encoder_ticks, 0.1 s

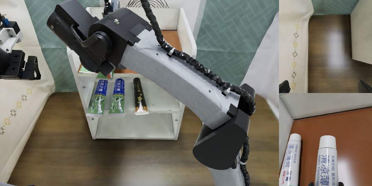R joints 62 116 138 -74 52 52, 325 64 365, 87 -3 -49, -9 -99 -11, 32. L joints 12 76 99 -83 5 11, 274 315 317, 50 2 -86, 0 -100 -2, 93. Camera -141 -17 660, 72 1 -70, 2 -100 0
2756,3365,3619,1202,2636,2638,32,2185,2912,3175,1099,2103,2171,93

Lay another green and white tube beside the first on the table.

2704,3183,3486,1250,2591,2556,0,2185,2912,3175,1099,2103,2171,93
